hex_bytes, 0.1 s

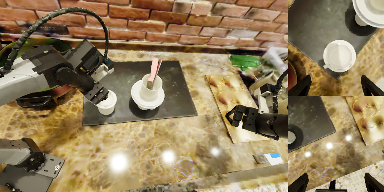R 403 404 183, 10 88 45, 97 2 -25, 93. L -91 512 313, 28 91 31, 74 0 -67, 85. Camera 710, 15 85 51, 98 -18 0

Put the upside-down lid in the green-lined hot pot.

80080080080080080000080081682280580281715B
